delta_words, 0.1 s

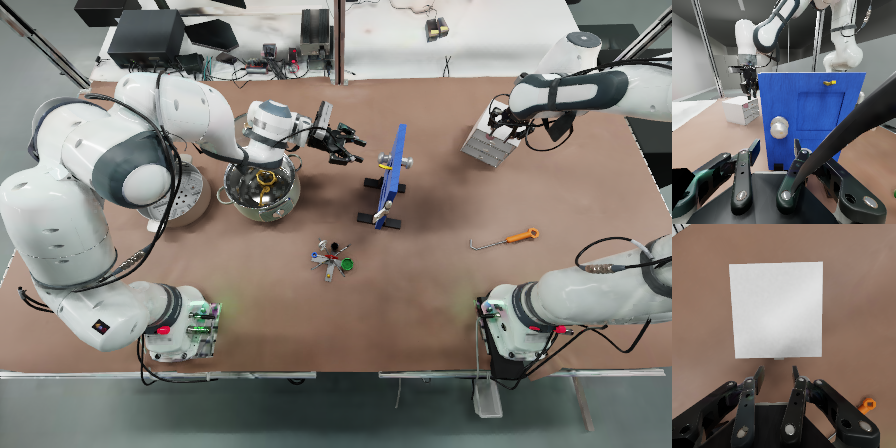R 557 772 605, 3 100 4, 85 0 -53, 45. L 76 730 514, 94 28 -20, -20 0 -98, 56. Camera 935, -1 94 35, 100 1 0

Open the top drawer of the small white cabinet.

R right 3 down 20 away 5 tipaway 0 close 1 L right 0 open 1
